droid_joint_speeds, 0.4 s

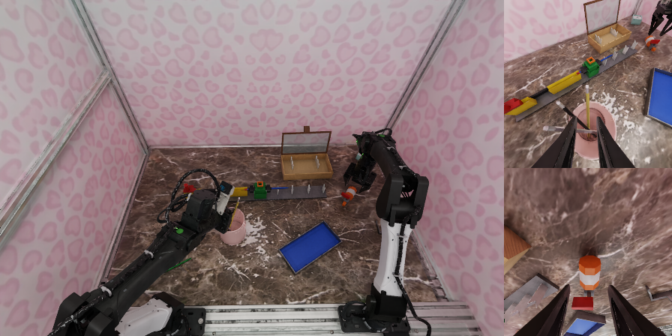R joints -7 136 123 -78 -1 30, 451 -357 62, -4 4 -100, -61 -79 0, 56. L joints -27 63 39 -14 4 3, 295 138 171, 67 -42 -61, -54 -84 0, 29. Camera -117 58 883, 63 0 -77, -1 -100 -1

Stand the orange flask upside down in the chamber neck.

[0.01, 0.03, -0.22, 0.24, 0.00, 0.01, 0.40, 0.00, 0.00, 0.00, 0.00, 0.00, 0.00, 0.70]
